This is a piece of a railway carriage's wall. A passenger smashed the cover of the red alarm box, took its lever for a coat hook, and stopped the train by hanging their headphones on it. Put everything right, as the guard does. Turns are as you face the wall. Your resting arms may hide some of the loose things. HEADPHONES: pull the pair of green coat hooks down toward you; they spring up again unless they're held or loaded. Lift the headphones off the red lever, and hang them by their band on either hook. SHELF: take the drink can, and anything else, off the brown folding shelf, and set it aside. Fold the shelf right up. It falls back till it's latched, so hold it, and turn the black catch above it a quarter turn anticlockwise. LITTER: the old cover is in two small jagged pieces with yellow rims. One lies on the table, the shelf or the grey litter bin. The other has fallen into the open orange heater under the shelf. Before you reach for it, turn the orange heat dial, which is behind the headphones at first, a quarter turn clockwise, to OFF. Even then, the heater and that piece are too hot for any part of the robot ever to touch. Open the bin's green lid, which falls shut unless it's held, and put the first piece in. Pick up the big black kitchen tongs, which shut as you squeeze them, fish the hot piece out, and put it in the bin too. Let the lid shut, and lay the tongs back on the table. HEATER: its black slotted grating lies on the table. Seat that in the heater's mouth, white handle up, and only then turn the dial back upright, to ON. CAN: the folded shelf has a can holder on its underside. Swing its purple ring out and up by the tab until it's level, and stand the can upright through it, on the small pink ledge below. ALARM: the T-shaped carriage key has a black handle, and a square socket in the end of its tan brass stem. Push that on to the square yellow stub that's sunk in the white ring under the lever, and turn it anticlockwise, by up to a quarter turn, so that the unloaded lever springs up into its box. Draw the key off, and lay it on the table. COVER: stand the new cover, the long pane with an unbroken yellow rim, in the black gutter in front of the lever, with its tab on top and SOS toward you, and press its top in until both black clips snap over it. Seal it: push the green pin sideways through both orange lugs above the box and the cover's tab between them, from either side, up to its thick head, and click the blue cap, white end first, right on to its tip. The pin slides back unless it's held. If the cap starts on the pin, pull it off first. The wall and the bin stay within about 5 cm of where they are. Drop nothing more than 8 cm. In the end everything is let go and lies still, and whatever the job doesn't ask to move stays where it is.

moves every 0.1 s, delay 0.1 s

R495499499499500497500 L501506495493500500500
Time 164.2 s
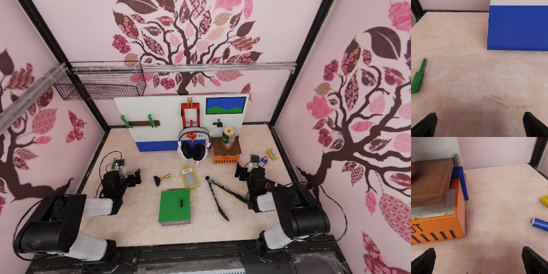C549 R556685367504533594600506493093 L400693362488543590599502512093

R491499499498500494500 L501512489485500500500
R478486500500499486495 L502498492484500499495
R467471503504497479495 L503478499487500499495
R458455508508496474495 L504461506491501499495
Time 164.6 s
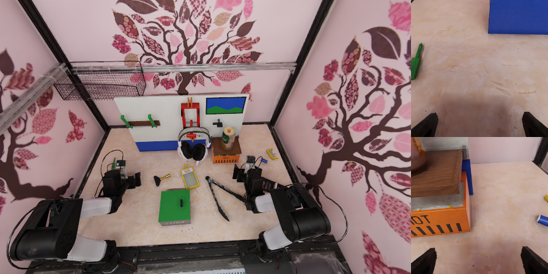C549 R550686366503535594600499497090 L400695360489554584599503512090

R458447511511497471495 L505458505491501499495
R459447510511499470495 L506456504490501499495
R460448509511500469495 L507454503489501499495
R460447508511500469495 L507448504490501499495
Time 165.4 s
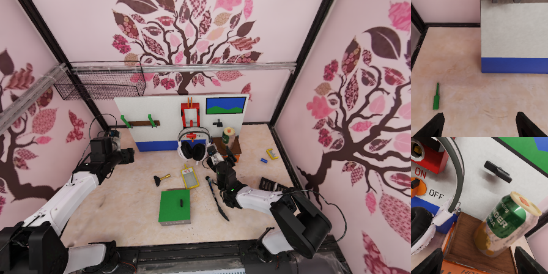C549 R515656369498510600585447507076 L403657371491560579599503510076

R457457507508499470495 L507454504489501498495
R468465505507500475495 L507459502489501498495
R478473504505500481495 L507459502490501499495
R491485503503502487495 L506461502492501499495
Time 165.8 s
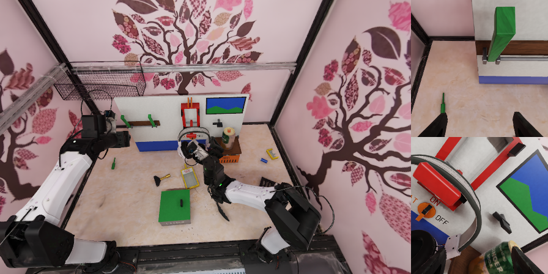C549 R501644370494501600568427505069 L404638377492563577600502509069

R496492503501502493495 L506462503494501499495
R497494502501502496495 L505463507499501499495
R497494502501501498495 L505463512503501499495
R497494502501501500495 L504477507503500499495
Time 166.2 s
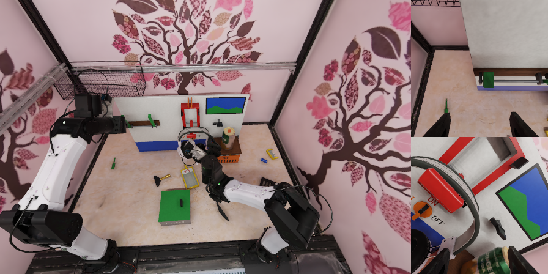C549 R500643371494500600562421504062 L405624381493563577600502508062

R497493502501501500495 L503489502501500499495
R498494501501501501495 L502498497499500499495
R499497500501501500495 L502498498500500499495
R500500500500500500495 L502496499500500499495
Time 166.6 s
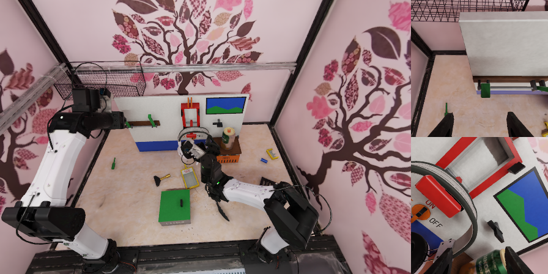C549 R499641371495499600561421503055 L405620383493563578600502507055

R500500500500500500495 L502496499501500499495
R500499500500500501495 L502495499501500499495
R500499500500500501495 L501496500501500499495
R500499500500500501495 L501496500501500500495
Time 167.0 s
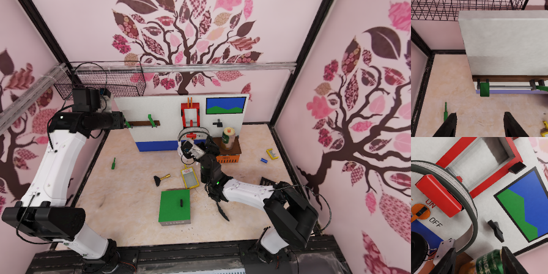C549 R499642371495499600561421502048 L406620383493563578600501507048

R500499500500500501495 L500497500
R500500500500500501495
R500500500500500501495
hold
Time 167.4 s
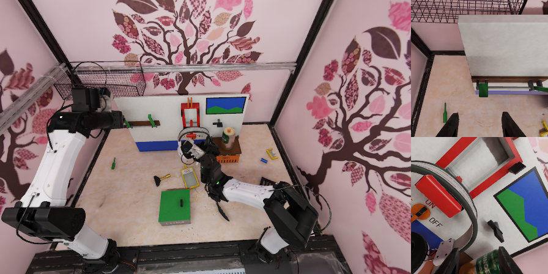C549 R499641371495499600561421502041 L406620383494562578600501507045

hold
hold
hold
R500500507 L500501508502500500495
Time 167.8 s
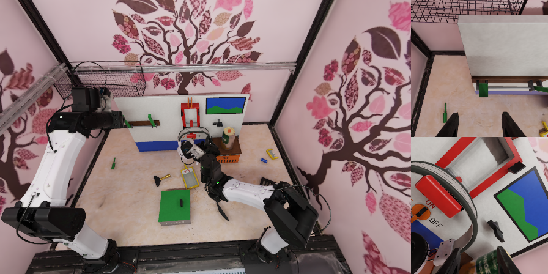C549 R499641371495499600562421502039 L406620383494562578600501507045

R499501514 L501502516505500500495
R498502524 L501510524504501500495
R499505531 L501519530503501500495
R499505535 L501527526499501500495
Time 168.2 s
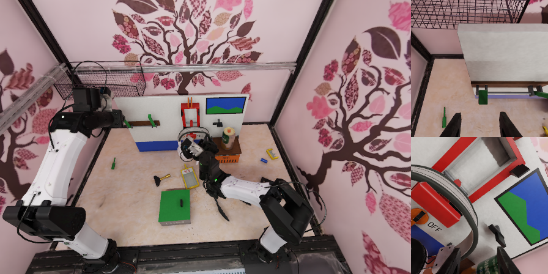C549 R498641375497499600562422502039 L406620386494560580600501507038

R497504535 L500530520497500500495
R496503530501497499500 L500519512498500500495
R496503525501497499500 L500509507500500500495
R497503515500497499500 L500504505501500500495
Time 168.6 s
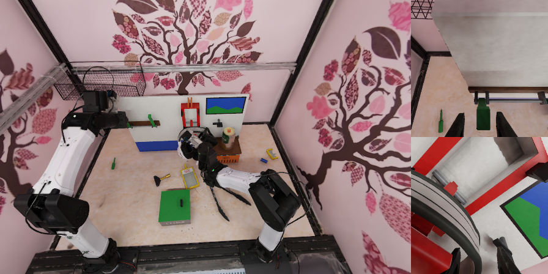C549 R498643386498499600562422501039 L406627391494563577600501507031

R497500508501497499500 L500503505501500500495
R498498503 L500504504501500500495
R499499502 L500504504501500500495
R500499502 L500504503500500500495
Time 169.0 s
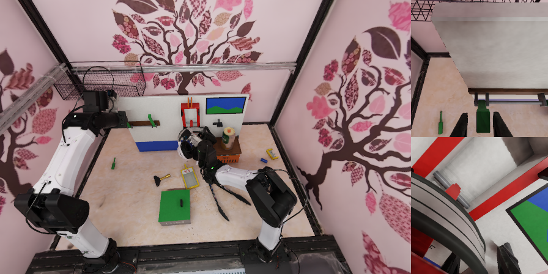C549 R497644388496500600562421502039 L406627391494562578600501507024

R501499502 L500502502500500500495
R501499502 L500500502501500500495
R501499502 L500501501500500500495
L500501500500500500495
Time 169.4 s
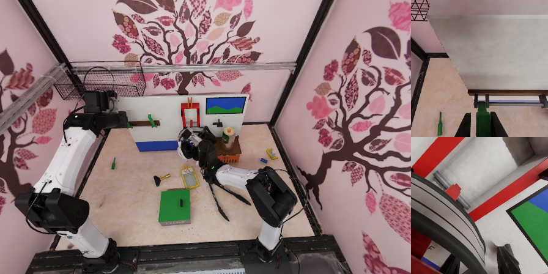C549 R497644389495500600561421503039 L406628392494562578600501507017

L500502500499500500495
L500501500499500500495
L500501500499500500495
L500501499500500500495
